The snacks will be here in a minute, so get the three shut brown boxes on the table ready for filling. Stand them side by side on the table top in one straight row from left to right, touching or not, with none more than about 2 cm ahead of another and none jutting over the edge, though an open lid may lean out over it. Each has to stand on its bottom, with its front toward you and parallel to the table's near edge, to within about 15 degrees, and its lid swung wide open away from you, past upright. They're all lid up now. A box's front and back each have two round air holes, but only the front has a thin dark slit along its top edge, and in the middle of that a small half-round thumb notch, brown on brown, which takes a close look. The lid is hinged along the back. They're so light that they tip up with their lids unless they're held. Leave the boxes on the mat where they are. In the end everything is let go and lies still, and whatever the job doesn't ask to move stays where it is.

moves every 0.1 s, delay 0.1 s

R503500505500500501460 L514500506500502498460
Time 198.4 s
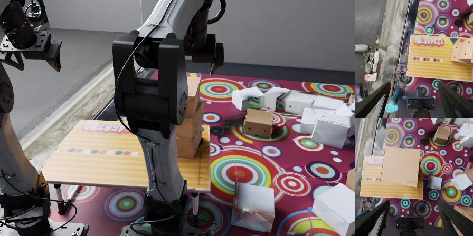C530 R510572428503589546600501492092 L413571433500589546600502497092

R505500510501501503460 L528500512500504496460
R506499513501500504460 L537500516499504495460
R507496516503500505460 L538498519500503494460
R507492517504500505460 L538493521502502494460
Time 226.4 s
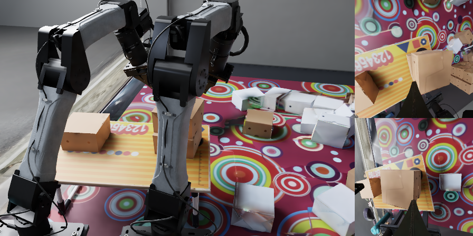C530 R520595448485593534592526470000 L483599464537592509587469461000

R500513503496500502500 L504501499
R500512503496499502500 L504501499
R500510502497500502500 L503501499
R500504502
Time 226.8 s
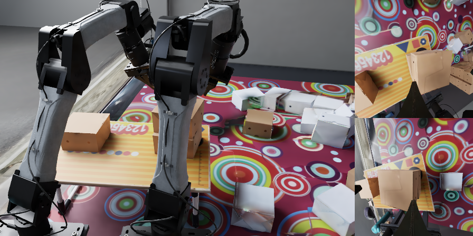C530 R521598448484594531592526469000 L484599463537593509587470461000

hold
hold
hold
hold
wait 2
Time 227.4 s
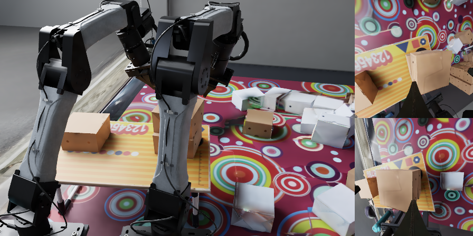C530 R521599449483594530591526469000 L484599463536593509587470461000

hold
hold
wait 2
R501511498497498501500 L499511495496500502500
R502521497493496503500 L498522490493499503500
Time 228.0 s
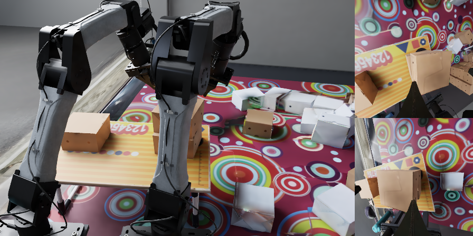C530 R521598449483594530591527469000 L484599463537593510587470461000

R501531497493496502500 L499534490493499503500
R501535498496497501500 L500537492494498502500
R499536497 L500532493497499501500
R496539496 L501526493
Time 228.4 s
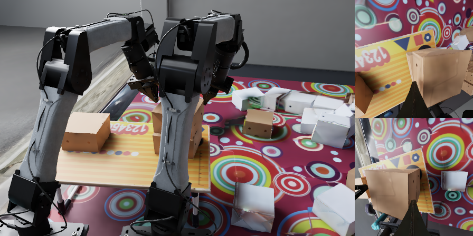C530 R521607449480595525592527470000 L485612462534594504588470463000

R490527497 L505511491
R485515498 L509496490
R483506501 L512487492
R480504502 L512486492
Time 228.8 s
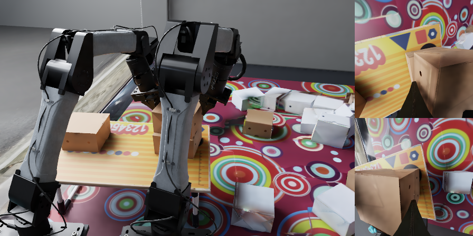C530 R520614449480595524592527470000 L487620460532595502588471464000

R485503500 L507486495502499499500
R486503499 L507486494502499498500
R486488499 L507472495502500497500
R486474498 L506458494502501496500
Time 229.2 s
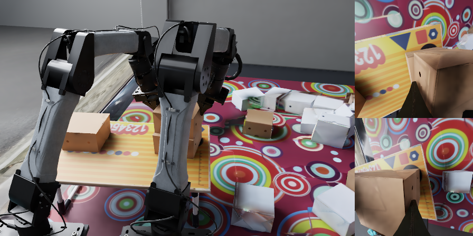C530 R519615450482596523592525469000 L487620460530595503590473465000

R482468496502501502500 L502452495503504495500
R480470496504504501500 L499456496504506494500
R468480486503508501500 L491469491503511495500
R461485479504511501500 L486475488503515494500
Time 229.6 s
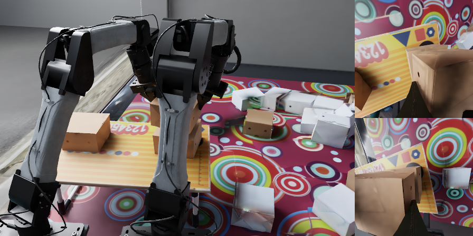C530 R517609448483596523591524466000 L485613458528596501590475464000

R456492473502514502500 L483477484503518493500
R456495473502516503500 L482480479502520492500
R457499473501517503500 L484483477501520492500
R458500473501517503500 L485485476500521492500
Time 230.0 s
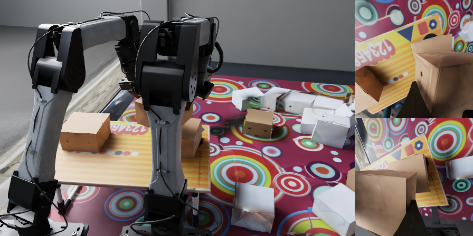C530 R506606440488596526586523454000 L476610456527596499584476452000

R460500473501517503500 L486485475500521492500
R460500474502518503500 L487485475500521492500
R460500474502518503500 L488485475500521492500
R461500475502518503500 L488485475500521492500
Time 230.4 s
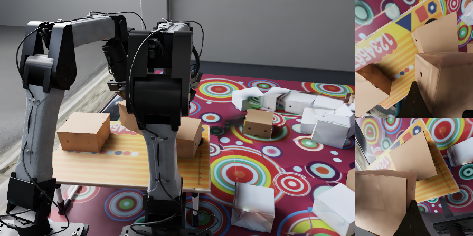C530 R494606431493596528578523441000 L468610452527596494575475438000

R462501476502518503500 L489486474500521491500
R462502476502519503500 L489486473500520491500
R463502475502520503500 L490486472500520491500
R464502475502520503500 L491486472500520491500
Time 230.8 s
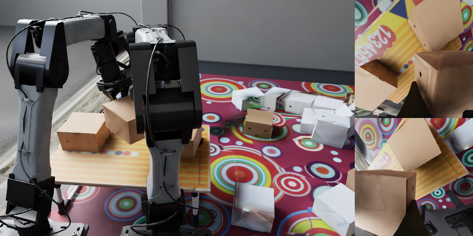C530 R483605423499596529568522430000 L460610448525596489563475426000

R468509479503519503500 L493493473499518491500
R472515482503518503500 L495501475499517491500
R483527489503514503500 L501513479499512492500
R491533497505510502500 L506522485499508492500
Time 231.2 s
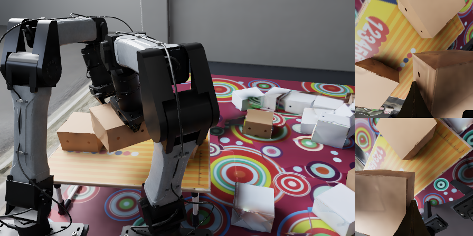C530 R472609415503596528557521421000 L454612443524596485550474417000

R497538499504506501500 L508526486498505492500
R499538499504504500500 L507528485497503493500
R500538499504503500500 L507529485497503493500
R501536499504502499500 L507528485496502493500
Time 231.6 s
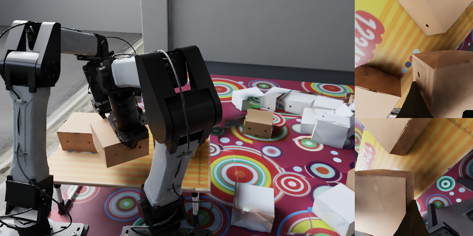C530 R470622414502596528552523418000 L453625443524596486546476414000

R502525500503502499500 L507518485495502493500
R503519500503502498500 L507513486494501494500
R503516501503501498500 L507512488494501494500
R503517500503501498500 L506515488494501494500
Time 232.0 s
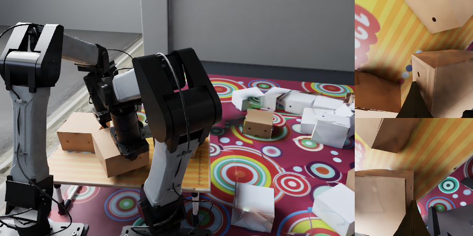C530 R470630414502596529551524417000 L453631443525596487545477413000

R504518499503501498500 L506517487494501494500
R504513499502501498500 L506512487494501494500
R505508498502501498500 L505507489494501494500
R505505498502501498500 L504503491494500494500
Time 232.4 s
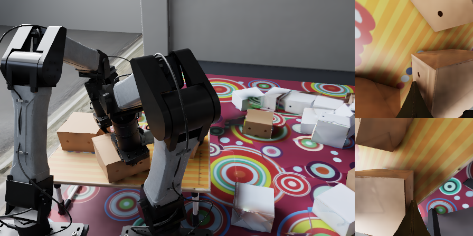C530 R470634413501596529551525417000 L453635442525596487544477413000

R507503495503501498500 L503501494494500494500
R508501493503501498500 L502499497495500494500
R508500493503501498500 L501497499496501495500
R509498491502501498500 L499492506498500495500
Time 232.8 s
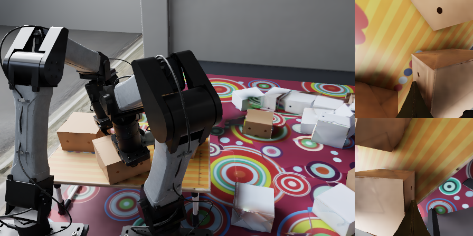C530 R471634413501595530550526418000 L454636441526595483544473414000

R511497487501501497500 L498489510499500495500
R509499489502500497500 L498491510500500496500
R507502493502500497500 L499494506500500496500
R507505494501500497500 L500496503499501497500
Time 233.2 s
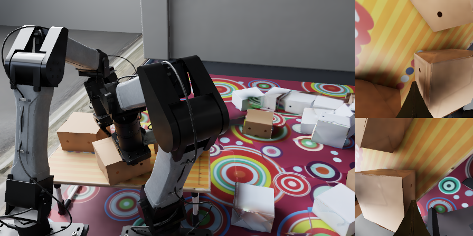C530 R471632411500595532550527418000 L453635443527595482543472414000

R508505494501501496500 L500496502499500497500
R507505495501501496500 L500496503500500497500
R507504495501501497500 L500496503500500497500
R506503497501501497500 L500496503500500497500
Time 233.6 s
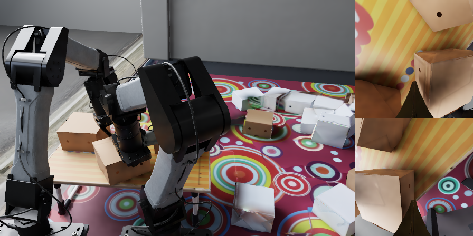C530 R472633410501595531550527418000 L453635443527594482543471414000

R505501499 L500497502
R503501500
hold
hold
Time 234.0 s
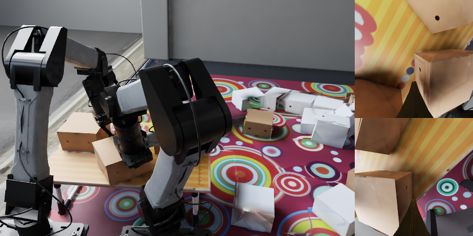C530 R473633410503595532550526418000 L453634444530594482542470414000

hold
hold
R499484499 L500485500
R499469499 L499470501
R495453505503499502500 L499458504
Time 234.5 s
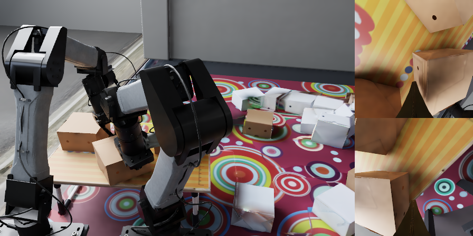C530 R475632407506596529551522417000 L453632443529593479542468415000

R491446512505499504500 L500454506504500500500
R492447509504500503500 L500451505504500499500
R492448508504500503500 L499450505505500499500
R505463516504494503500 L505465509505495499500
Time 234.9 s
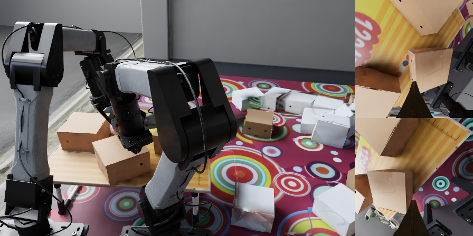C530 R474617407505596529551523417000 L453618443529593478542467416000

R519479525503489503500 L511481513505490500500
R530491526501483501500 L515492512502485500500
R518492521501482502500 L513495509500486500500
R515492523502478502500 L517497509500485500500
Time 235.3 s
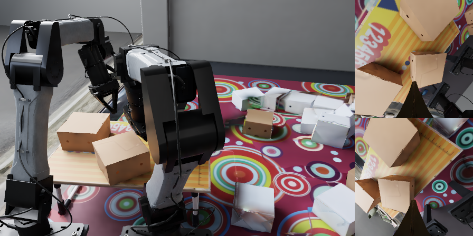C530 R482612412504595530553523419000 L454612447531594483549469419000

R518492527502477503500 L520499511500484500500
R525492532502476503500 L522500512499482500500
R515492526502479503500 L518500508499486500500
R515491527503478503500 L518500508498485501500
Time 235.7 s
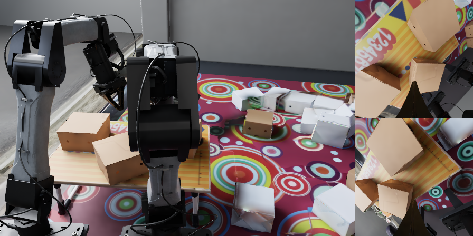C530 R491612418499596528562522425000 L458611450533594488559470425000

R519490530504478503500 L519500509499484501500
R527491535504477503500 L522500512499482500500
R518492529504480502500 L517500508499485501500
R518492530505479502500 L517500508499484501500
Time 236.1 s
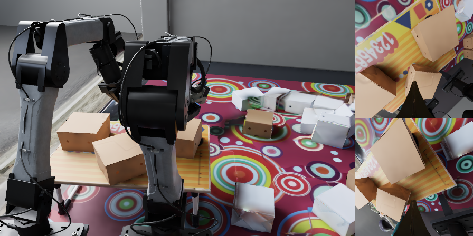C530 R500612425494597525574521437000 L463611453534594493570469436000

R522491532505479503500 L519500509499483501500
R529492536504478503500 L521501510499481501500
R520494528504481503500 L516501507499485501500
R519493528505481503500 L516501507499484502500
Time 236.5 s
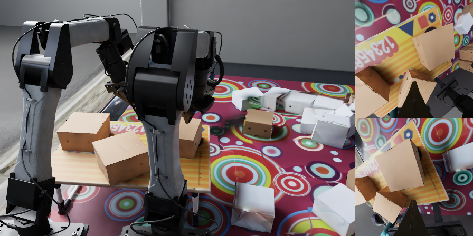C530 R508612433489596525582522448000 L468611456536593497578468445000

R521492530505481503500 L517501508500484502500
R525493533505482503500 L519501508500483502500
R522495529504483503500 L517501507500484503500
R514501524504485503500 L514506506500486503500
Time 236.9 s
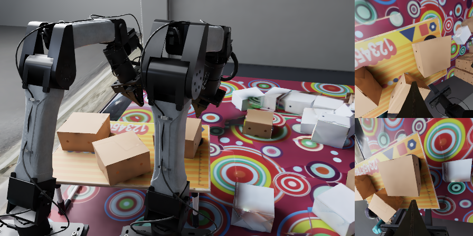C530 R516611441484596522590523463000 L474611458536593501585468458000

R509504522505488502500 L513511505501489503500
R505506518505491503500 L511514503500491503500
R505505516504493503500 L508517498498493503500
R506503517505494503500 L506520496497494504500
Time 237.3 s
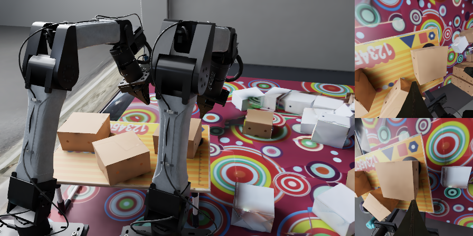C530 R518614444481596519593524472000 L478611460537593507588468465000

R506503517505495502500 L505520495497494504500
R506503517505496503500 L505519495498495504500
R506502517505496503500 L505518495498495504500
R506502517505497503500 L504517495498496504500
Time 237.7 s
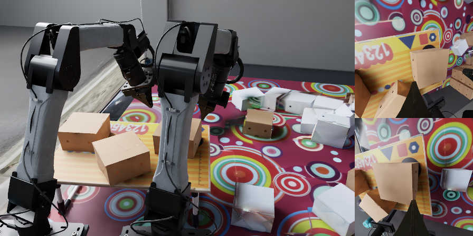C530 R519617446480596517594524476000 L481614461536593508589467469000

R505500515505498503500 L502515495498497504500
R504498513505498503500 L501514495498497504500
R504496512505499502500 L500513496498498504500
R504496512505499502500 L500512495498498504500
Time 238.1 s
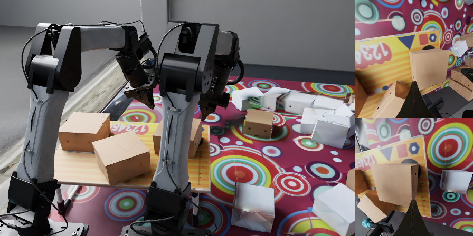C530 R520618447480596517594524478000 L482615460536593508590467471000

R504496511505499503500 L500512495499499504500
R504496511505499503500 L500510495499499503500
R502498509504499502500 L500508496
R500499506 L499503499
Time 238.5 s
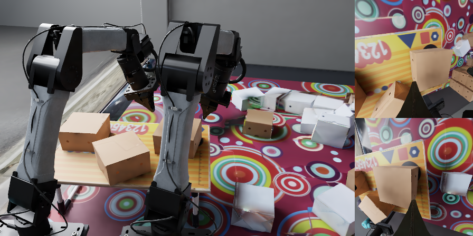C530 R521617448479596520594525479000 L482617459534594506591469472000

R499500503
hold
hold
hold
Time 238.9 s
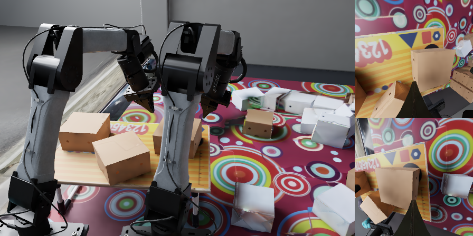C530 R520617449477595521594527480000 L481618459533594507591470473000

hold
R502511496 L502509498
R504522493 L504519496
R501533488 L503527494
R497537486496501502500 L502528495
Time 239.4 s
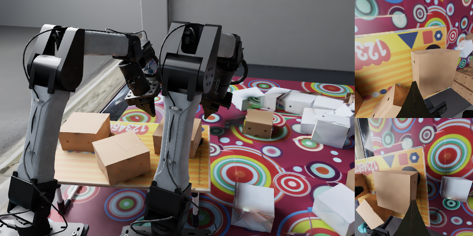C530 R522619451479595524595526481000 L482622459534594507591469472000

R494538489497500502500 L502528497
R492539490496500502500 L503530497
R487530491495500502500 L508521496
R482518492495500502500 L511513494
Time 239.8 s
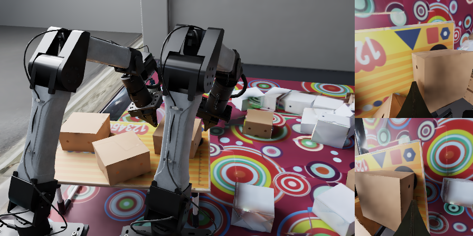C530 R522630450479595525594526480000 L484632458534594508591469472000

R480509495496501501500 L514505495
R477507496497501501500 L515501497
R482506495497502501500 L510501500
R487505492497502501500 L508500501
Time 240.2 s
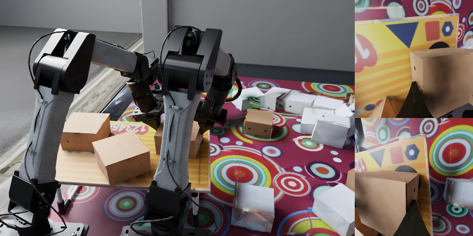C530 R519633451479595524594526480000 L487634456532595507592471472000

R487491489497503502500 L508486501500502499500
R488478487497504502500 L508474500500505498500
R489478479499511501500 L511474499501512497500
R492479477502518500500 L516478500503520496500
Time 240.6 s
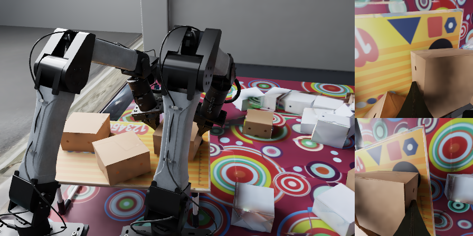C530 R518633449479595521594526477000 L486633455529596504593473473000

R491488469502523501500 L519486496503526495500
R492496465500526502500 L522492494502529495500
R492500463499527503500 L524494491501530494500
R492500464499528503500 L525493490501531493500
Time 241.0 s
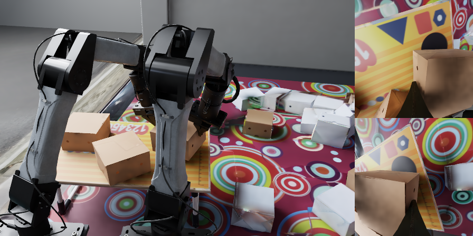C530 R518629440486595528587525458000 L487630454528596499585475454000

R491499466500528503500 L526491489501531493500
R491500467500529503500 L527491489501531493500
R491501468500529503500 L528492488501531493500
R491501469500529503500 L528493487501531492500
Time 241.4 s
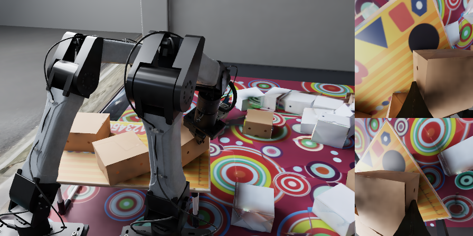C530 R517628430494595530573525436000 L491631451527596491570474433000

R490502470501529502500 L527493485501531492500
R489502471501528501500 L527494484500531493500
R489502471501528501500 L527494483500531493500
R489503472501529501500 L528494482499531493500
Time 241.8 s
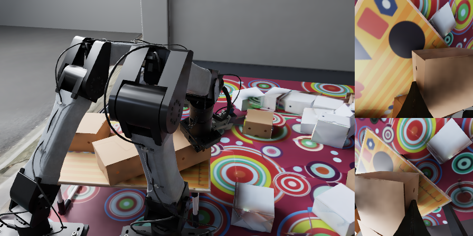C530 R515629421503595531553525419000 L496631448524596484548474416000

R492508479501521502500 L523500486499522493500
R495513487501513502500 L518505491499515493500
R497516492500507501500 L513509494498508494500
R497517494500504500500 L509512494497506495500
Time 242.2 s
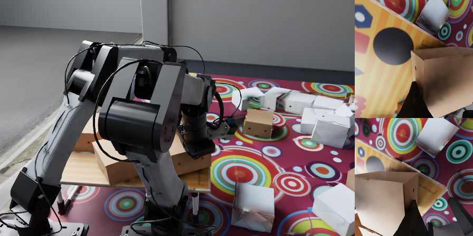C530 R514631416508595531537526411000 L499632446522596481531474409000

R497513493 L507510492496504496500
R497510491 L505507493495503496500
R498507491 L505504495496503496500
R499505489 L504501499496503497500
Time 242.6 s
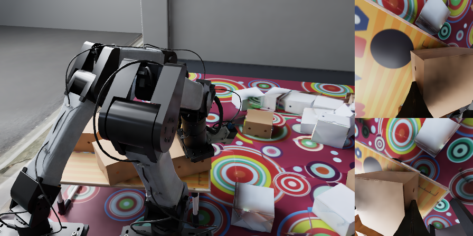C530 R514633415508595532535527410000 L500634446523595480529474408000

R500503487 L503500502497503497500
R500502486 L503497506498502496500
R501501483 L502492510499502496500
R501500479 L501488513500501496500
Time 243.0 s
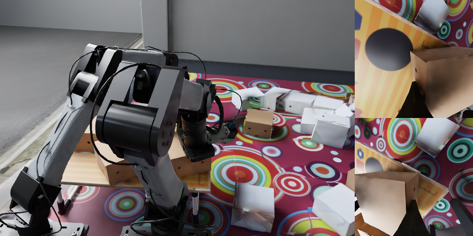C530 R514632415508594533535528411000 L500635445522595477528472408000

R500502482 L502490511500501496500
R499504487 L500492509500501496500
R498506489 L500494507500501496500
R498507489 L501495505499500496500
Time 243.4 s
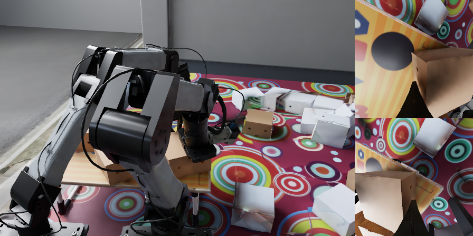C530 R515631413508594533535529411000 L501634447522595478527472408000

R498507489 L501495505499500496500
R499505492 L501495505499500496500
R500503495 L500496504
R501501497 L500497502
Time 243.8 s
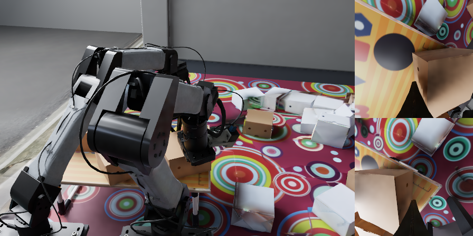C530 R514632411508595532535527410000 L501633448524594477526471408000

R501501498
hold
hold
hold
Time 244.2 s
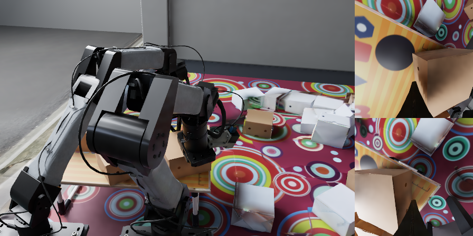C530 R514632410508595531535527410000 L501633448526594477525470408000

hold
R501485500501501496500 L501485501502500497500
R502469500503501492500 L501469502503499493500
R505454504506502489500 L502455503504499489500
R507444512509502486500 L503442504506498487500
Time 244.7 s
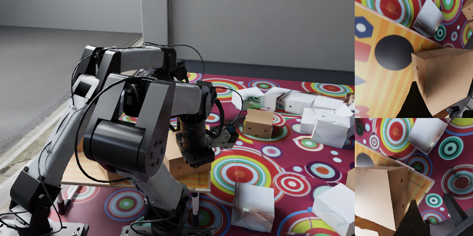C530 R513629407510595529535524410000 L501632448527593475525468409000

R507444511508502486500 L505430504509499484500
R507445509507503486500 L506425503510499483500
R515460513505489492500 L494443498507486489500
R522475517504475497500 L481463494504472496500
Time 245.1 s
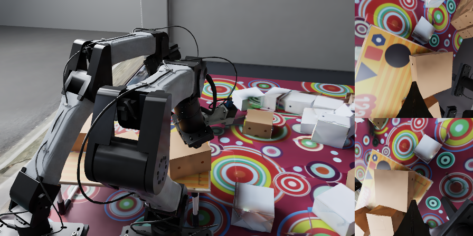C530 R514614409521591535540524411000 L501617450539590481524470408000

R521488521500461501500 L470479486498461502500
R514492528499450504500 L466488482494455505500
R509491535500445505500 L466493480493452506500
R507490536501443505500 L466495478493450506500
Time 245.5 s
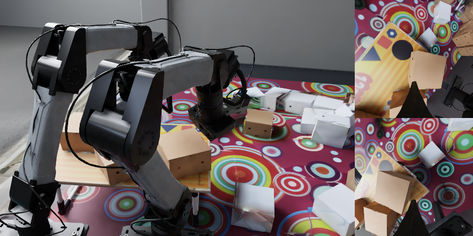C530 R523612411512593535557522421000 L496611447545589494547470417000

R505488539503444504500 L468494475493449505500
R505489540504445503500 L471495473493448505500
R503490542504446502500 L476496471493448504500
R503492542503448502500 L482497468493448504500
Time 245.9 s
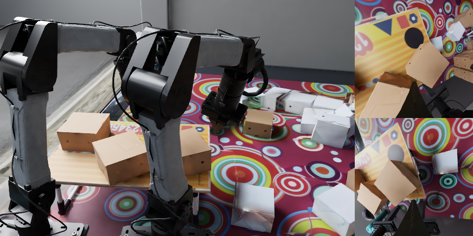C530 R526611421484595526590525464000 L486611439539592509584469455000

R500493542503449501500 L485498467494448503500
R495495543502448501500 L487498469495447502500
R488509537503455500500 L494511476496452501500
R485524530504462499500 L501524483498457501500
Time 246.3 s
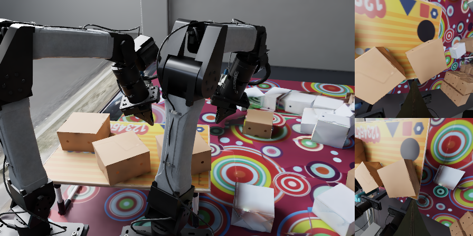C530 R527610431470595511595529509000 L484610427530594516595470499000

R488520517503475499500 L498523491499470502500
R493511511502486500500 L493514495500480502500
R497505507502493500500 L491506501502487502500
R497504507501496501500 L493505499502492502500
